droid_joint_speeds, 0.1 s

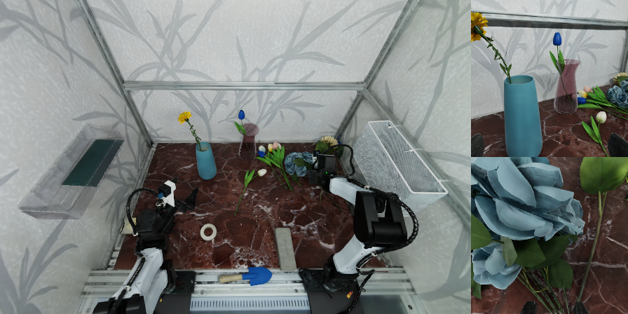R joints -2 99 55 -2 11 -11, 445 -356 97, 67 -23 -70, -4 -96 27, 25. L joints 7 48 7 49 34 -4, 289 243 240, 88 -46 11, -46 -89 0, 94. Camera -104 56 882, 64 -1 -77, -1 -100 0

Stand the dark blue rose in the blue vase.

[-0.17, 0.41, 0.48, -0.38, 0.29, 0.01, 0.73, 0.00, 0.00, 0.00, 0.00, 0.00, 0.00, 0.00]
